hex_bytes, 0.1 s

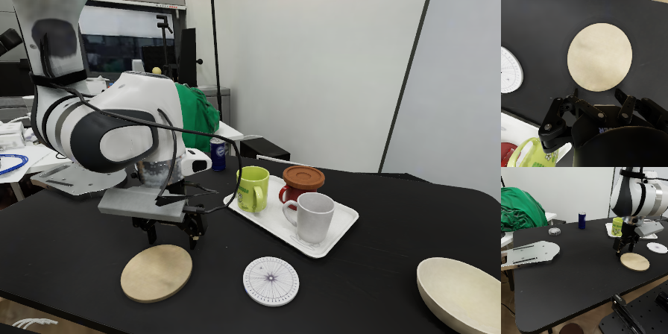R -155 383 402, 0 100 0, -99 0 15, 88. Camera 392, 1 43 90, 100 -3 0

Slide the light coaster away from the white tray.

805806818800800800002
